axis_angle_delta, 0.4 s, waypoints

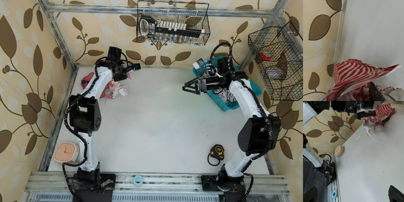R 367 -118 286, 8 95 -32, 70 -28 -66, 94. L 542 202 179, 59 -13 -80, -80 -23 -56, 34. Camera -159 46 961, 55 -1 -84, 1 -100 1

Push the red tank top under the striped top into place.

right position: 0.0 -0.1 0.1; rotation: -0.38 -0.23 0.90 0.8
left position: 0.8 -0.9 2.5; rotation: 0.00 -0.61 -0.79 8.3; gripper: 0.0
